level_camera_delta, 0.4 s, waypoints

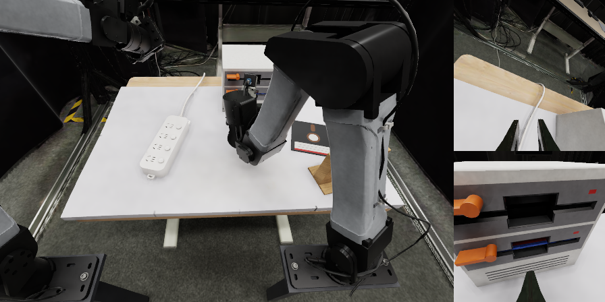R 74 395 507, 19 20 96, 98 -1 -19, 0. L -199 269 594, 5 51 86, 86 -46 22, 21. Camera 465, 2 78 63, 100 -2 0

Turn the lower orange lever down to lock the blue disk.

R444447498514513497500 L502501500500500500501
